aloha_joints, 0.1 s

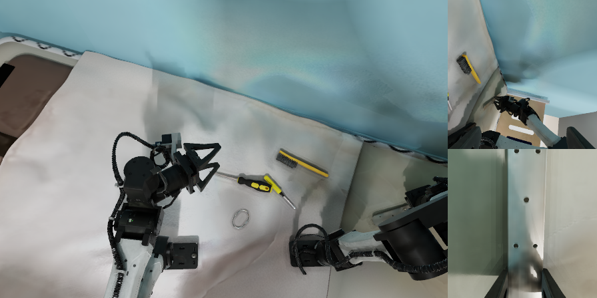R joints -66 90 43 -21 3 7, 121 -526 28, 9 -35 -93, -96 -27 1, 31. L joints -7 35 23 -2 51 -87, 215 73 247, 52 -84 -16, 21 -5 98, 79. Camera -7 53 867, 36 0 -93, -2 -100 -1
[-0.125, 0.619, 0.409, -0.043, 0.883, -1.526, 0.84, -1.153, 1.577, 0.748, -0.372, 0.059, 0.130, 0.33]

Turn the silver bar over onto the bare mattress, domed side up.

[-0.135, 0.613, 0.409, -0.045, 0.880, -1.527, 0.85, -1.151, 1.570, 0.745, -0.370, 0.060, 0.124, 0.49]
